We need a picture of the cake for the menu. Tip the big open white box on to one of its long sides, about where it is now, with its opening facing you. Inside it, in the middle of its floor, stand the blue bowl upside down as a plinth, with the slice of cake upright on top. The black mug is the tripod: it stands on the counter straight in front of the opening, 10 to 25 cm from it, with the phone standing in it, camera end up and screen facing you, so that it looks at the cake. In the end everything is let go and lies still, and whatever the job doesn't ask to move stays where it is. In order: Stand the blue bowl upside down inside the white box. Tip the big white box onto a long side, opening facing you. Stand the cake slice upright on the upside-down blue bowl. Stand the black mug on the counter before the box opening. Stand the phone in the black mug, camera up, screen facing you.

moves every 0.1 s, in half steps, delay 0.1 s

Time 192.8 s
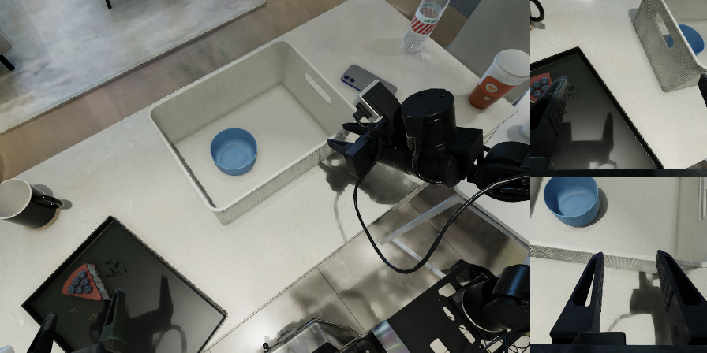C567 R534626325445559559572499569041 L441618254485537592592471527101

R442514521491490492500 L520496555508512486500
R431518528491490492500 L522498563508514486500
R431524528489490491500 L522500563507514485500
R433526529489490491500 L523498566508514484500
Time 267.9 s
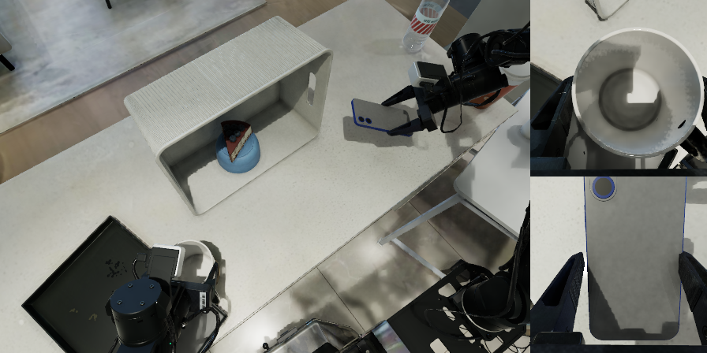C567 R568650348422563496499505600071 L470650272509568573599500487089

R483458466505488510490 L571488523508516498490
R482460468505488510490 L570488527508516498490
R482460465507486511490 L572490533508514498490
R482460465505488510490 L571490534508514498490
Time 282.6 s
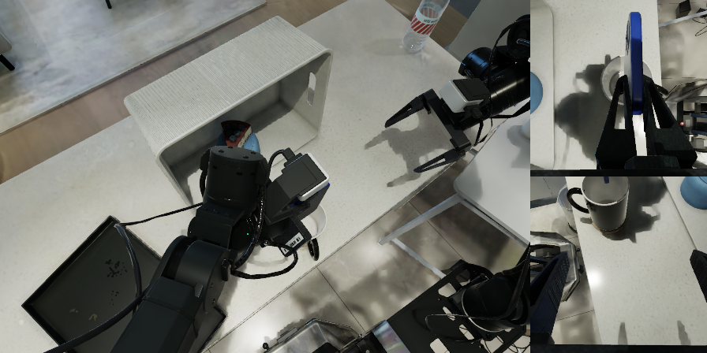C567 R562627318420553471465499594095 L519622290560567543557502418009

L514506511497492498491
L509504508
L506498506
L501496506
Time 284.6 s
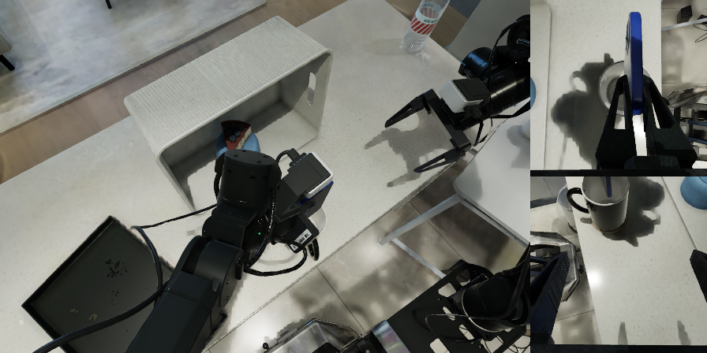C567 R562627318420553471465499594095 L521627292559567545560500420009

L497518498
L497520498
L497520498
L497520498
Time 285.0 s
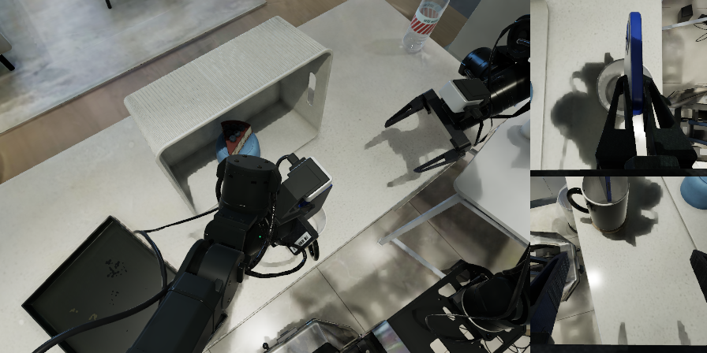C567 R562627318420553471465499594095 L522629292559567545560500420009

L498520499
L497520498
L496516500
L496516500
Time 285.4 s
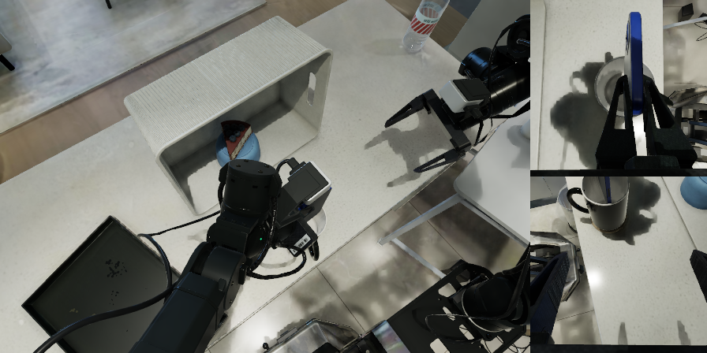C567 R562627318420553471465499594095 L522632292559567545560500420009

L496518500
L497518498
L497520498
L497520498
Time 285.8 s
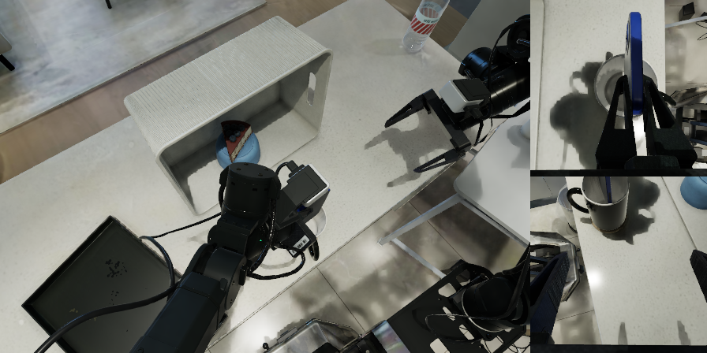C567 R562627318420553471465499594095 L522635292559567545560500420009

L497520498
L497520498
L497520498
L497514498
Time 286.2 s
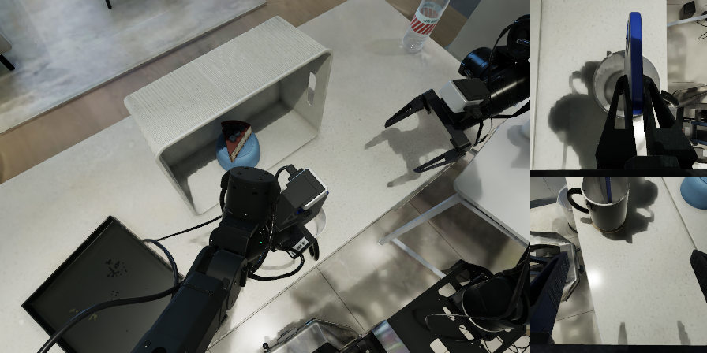C567 R562627318420553471465499594095 L522638292559567545561500420009

L497514498
L497516498
L497518498
L497520498
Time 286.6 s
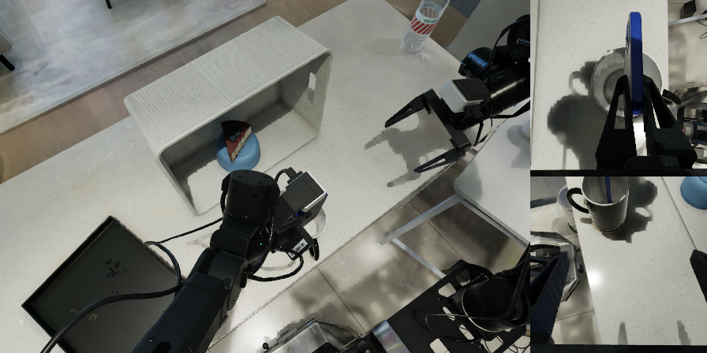C567 R562627318420553471465499594095 L522640292559567545561500420009

L498520499
L498520499
L497520498
L497518498
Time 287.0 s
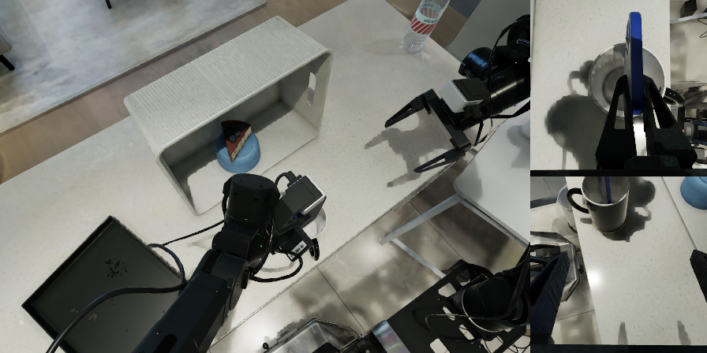C567 R562627318420553471465499594095 L522643292559567545560500420009

L497514498
L497508498
L497504498
L497504498
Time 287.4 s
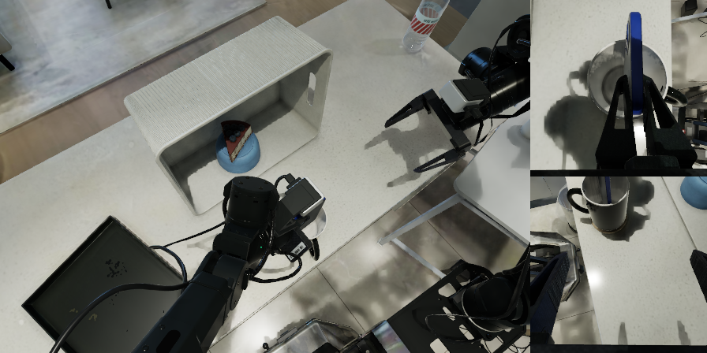C567 R562627318420553471465499594095 L522645292559567545560500420009

L497504498
L497502498
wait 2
L498502499497500501526
L498502499497500501526
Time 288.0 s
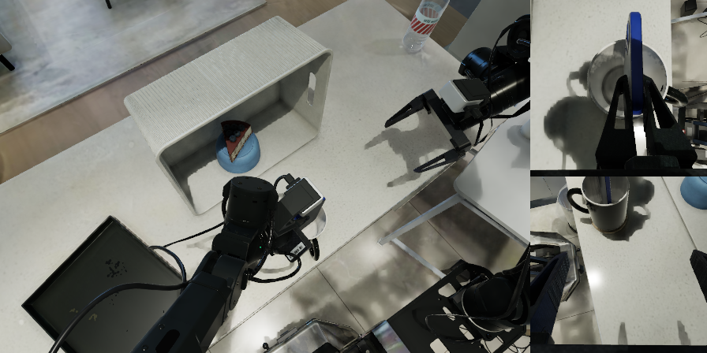C567 R562627318420553471465499594095 L521645292559567545560500420012

L498502499500500500519
hold
hold
hold
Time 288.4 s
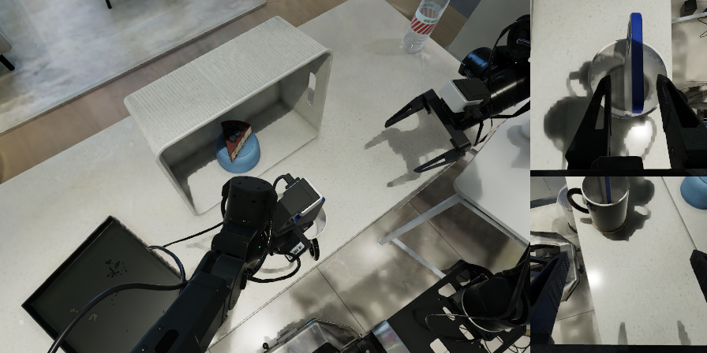C567 R562627318420553471465499594095 L521645292559567545560500420034

hold
L484486488501500498540
L466470474502500497540
L443448460506498494540
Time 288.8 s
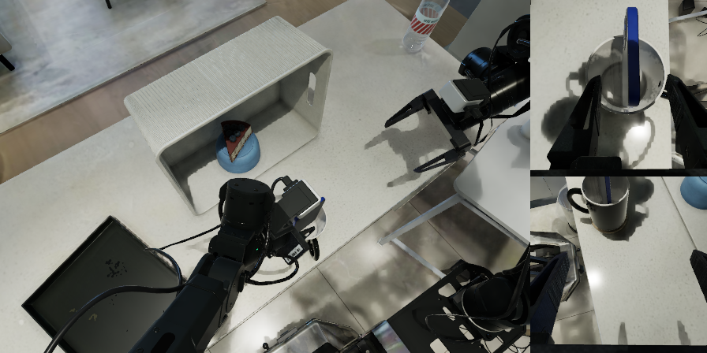C567 R562627318420553471465499594095 L520644290560567544560499420059

L431436452508498491526
L425434446508498491513
L425436446507498493500
L426436445507498493500
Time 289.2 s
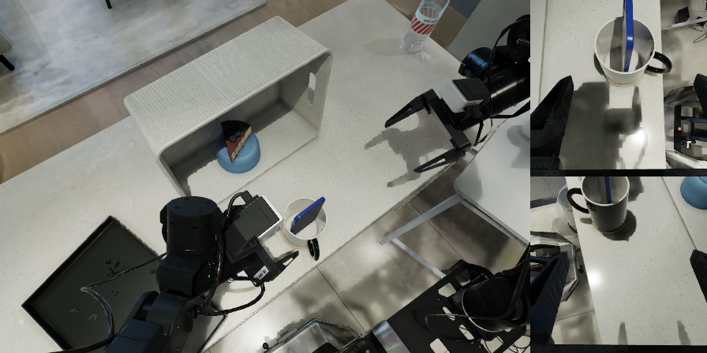C567 R562627318420553471465499594095 L507632281564561547560500420094

L426436445505498491500
L453462466
L483488489
L502504497
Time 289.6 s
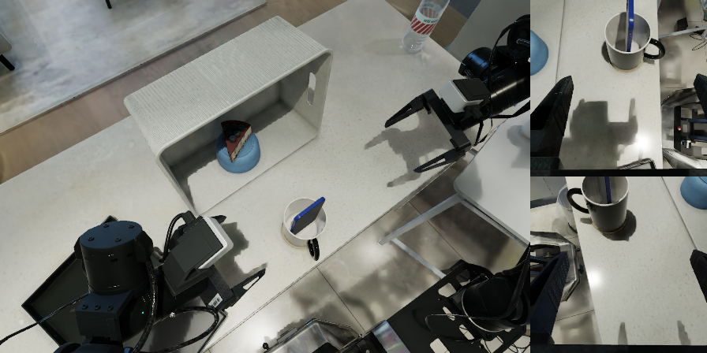C567 R562627318420553471465499594095 L495621273566556551561501421094

L502506497
L502506497
L504506498
L503504499
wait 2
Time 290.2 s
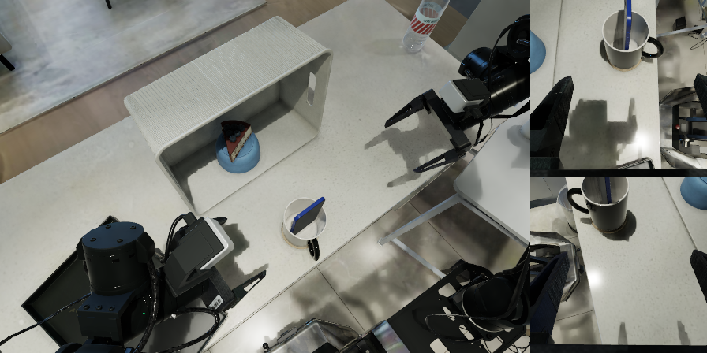C567 R562627318420553471465499594095 L495622273566556550561500421094

hold
hold
hold
hold
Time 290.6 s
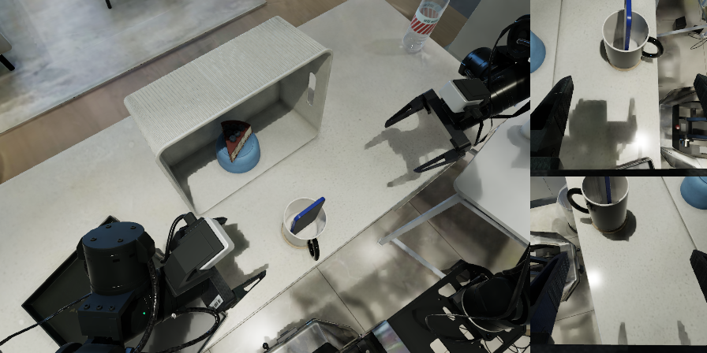C567 R562627318420553471465499594095 L495622273566556550561500421094

hold
hold
hold
hold
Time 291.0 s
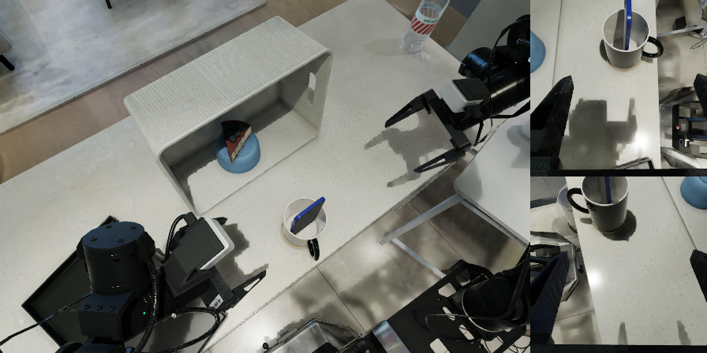C567 R562627318420553471465499594095 L495622273566556550561500421094

hold
hold
hold
hold
